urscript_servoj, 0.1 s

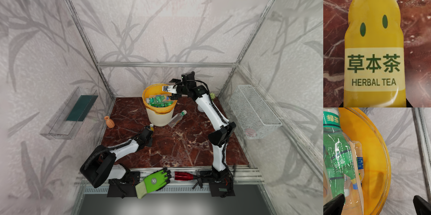R joints 27 119 135 -47 -13 -68, 488 -2 352, 63 60 -50, 66 -6 75, 92. L joints -35 78 30 -15 -11 -20, 253 167 28, 49 -11 -87, -21 -98 0, 45. Camera -122 68 888, 64 -1 -77, -1 -100 1
servoj([0.4792, 2.0828, 2.3591, -0.8211, -0.2342, -1.1843]) # right
rq_move(2) # right
servoj([-0.6076, 1.3550, 0.5265, -0.2612, -0.1967, -0.3489]) # left
rq_move(131) # left

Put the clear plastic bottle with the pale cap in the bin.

servoj([0.4742, 2.0540, 2.3307, -0.8125, -0.2159, -1.1272]) # right
rq_move(0) # right
servoj([-0.6187, 1.1368, 0.5686, -0.5100, -0.1956, -0.3343]) # left
rq_move(143) # left
